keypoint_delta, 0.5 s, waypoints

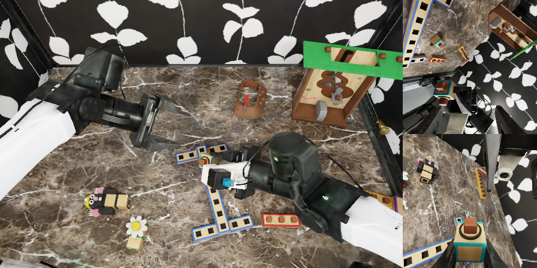R 26 515 247, -80 41 44, 14 -59 79, 31. L -51 465 303, 86 51 5, 34 -64 69, 64. Camera 712, -1 85 53, 100 1 0

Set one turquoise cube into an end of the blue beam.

R491498460574571487556614443 L501495500502498500498504495
